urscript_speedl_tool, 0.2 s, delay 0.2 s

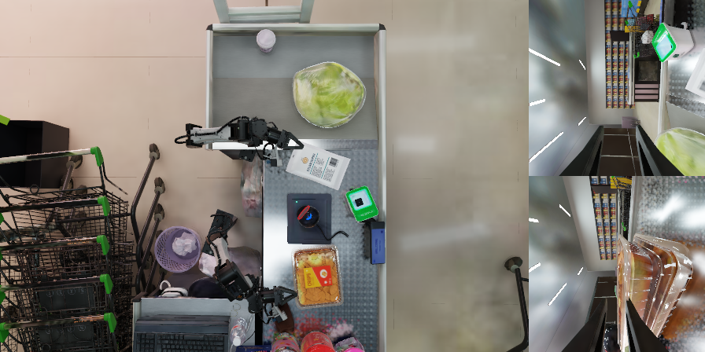R 95 1869 -467, 100 3 8, -3 100 0, 24. L 111 1689 155, 93 -1 -36, 1 100 1, 42. Camera 1976, -2 100 2, 100 2 0

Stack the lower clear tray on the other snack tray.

speedl(in_tool([-0.003, 0.005, -0.012, -0.05, 0.03, 0.00]), a=5) # right
rq_move(133) # right
speedl(in_tool([0.000, 0.004, 0.000, -0.03, 0.00, 0.01]), a=5) # left
rq_move(140) # left
